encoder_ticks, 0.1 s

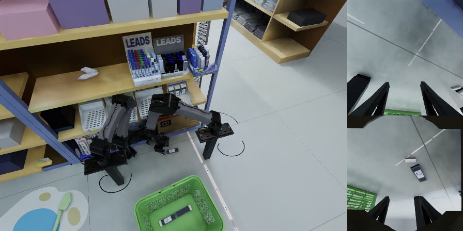R joints 69 156 80 -34 -5 13, 91 -28 109, -21 -28 -94, 81 -59 0, 64. L joints -35 164 30 45 5 -66, 113 221 63, -5 -6 -100, 51 -86 3, 64. Camera -455 80 1191, 59 -18 -79, -29 -96 0
2828,3818,2964,1656,1994,2199,64,1654,3919,2391,2556,2102,1297,64

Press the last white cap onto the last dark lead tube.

2804,3917,3055,1695,2015,2169,65,1654,3932,2389,2553,2105,1292,64
